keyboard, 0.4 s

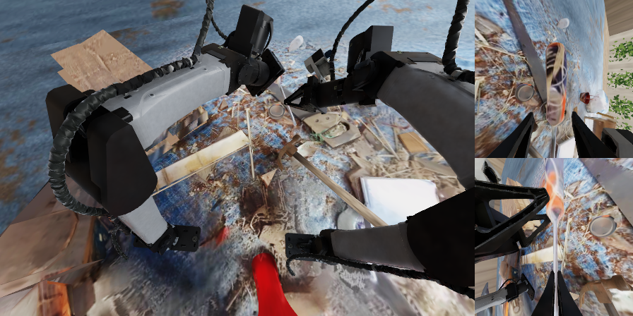R 136 374 321, -68 64 36, 72 67 17, 6. L 98 365 407, 56 62 55, 65 -74 17, 55. Camera 554, -3 93 37, 100 3 0

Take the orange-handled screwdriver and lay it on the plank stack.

R> x6 L> d5 f6 w5
